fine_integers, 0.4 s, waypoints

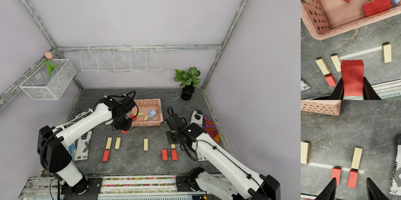R 210 -197 134, 33 6 -94, 15 -99 -1, 50. L 265 84 143, 4 -3 -100, -28 -96 2, 29. Camera -50 -63 790, 64 -1 -77, -2 -100 0
20975,-19685,13372,-30528,-2247,-5324,4967,26546,8442,14263,30813,-4410,673,2884

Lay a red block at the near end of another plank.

20883,-20630,13356,-30230,-3267,-5879,4970,20896,10801,10496,31130,-2095,892,0
